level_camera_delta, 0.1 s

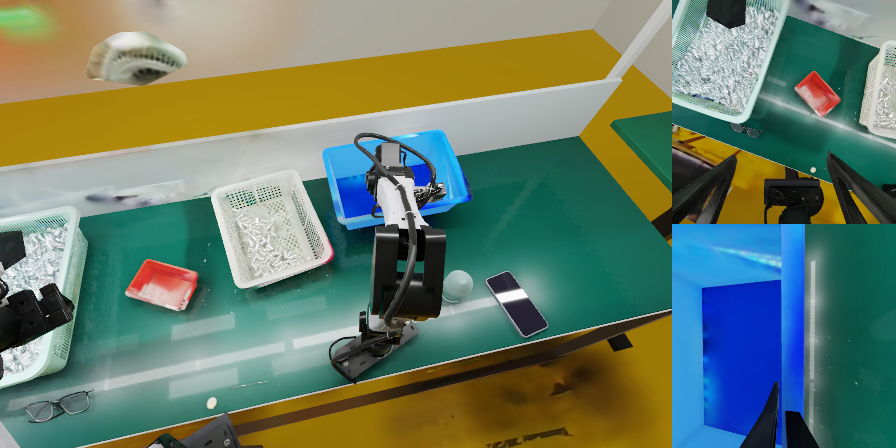R 173 730 504, 38 87 32, 19 26 -95, 4. L -474 541 160, -23 90 38, 85 -1 53, 92. Camera 851, 0 85 53, 100 0 0

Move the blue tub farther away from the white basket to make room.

R508469498505502497496 L500500500
